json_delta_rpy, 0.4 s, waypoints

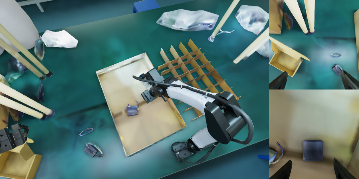R 339 -211 57, 31 10 -95, 30 -95 0, 74. L 277 352 321, 49 -1 -87, 0 -100 1, 92. Camera 68 -15 819, 39 -15 -91, -36 -93 0

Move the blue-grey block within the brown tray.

{"right": {"position": {"x": 4.6, "y": 3.2, "z": -38.7}, "rotation": {"roll": -0.6, "pitch": 2.6, "yaw": 0.0}}, "left": {"position": {"x": 0.1, "y": 0.0, "z": 0.1}}}
